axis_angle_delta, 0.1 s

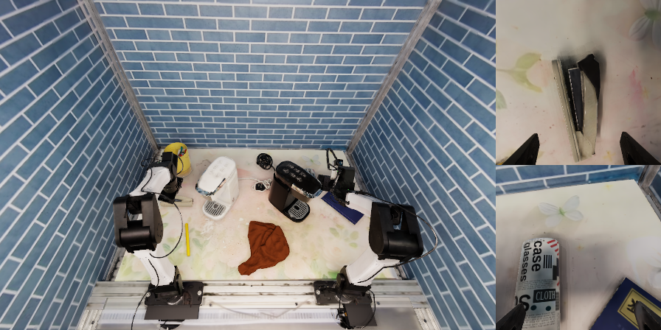R 452 -352 101, 77 -10 -63, -14 -99 -2, 93. L 374 383 97, 18 23 -96, 97 -19 14, 73. Camera -110 57 893, 64 -2 -77, -1 -100 2

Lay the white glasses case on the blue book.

right position: 1.5 3.0 -2.9; rotation: 0.09 0.99 0.12 22.1; gripper: 9.3
left position: 0.0 0.0 -0.2; rotation: 0.03 1.00 0.02 0.1; gripper: 7.2
